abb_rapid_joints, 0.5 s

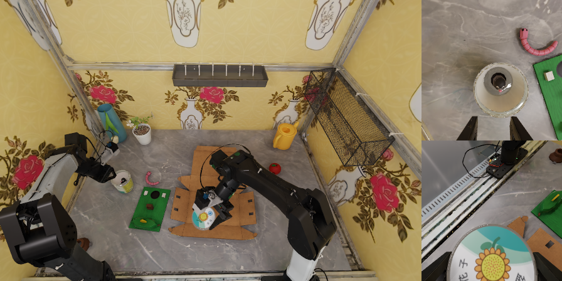R joints 36 104 88 -78 -50 -96, 184 -8 178, -50 58 -64, 76 65 0, 80. L joints 18 99 82 -56 16 44, 377 378 136, 34 -18 -92, -47 -88 0, 31. Camera -68 -16 845, 66 -2 -75, -2 -100 1
T_ROB_R: MoveAbsJ [36.3,104.5,87.9,-77.7,-50.0,-95.9], vmax, fine, tool0;
T_ROB_R: g_MoveTo 79.6;
T_ROB_L: MoveAbsJ [17.5,99.1,81.8,-56.2,15.9,43.9], vmax, fine, tool0;
T_ROB_L: g_MoveTo 30.6;

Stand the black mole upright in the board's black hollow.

T_ROB_R: g_MoveTo 39.1;
T_ROB_L: MoveAbsJ [9.7,112.2,100.6,-75.7,2.0,37.0], vmax, fine, tool0;
T_ROB_L: g_MoveTo 25.0;
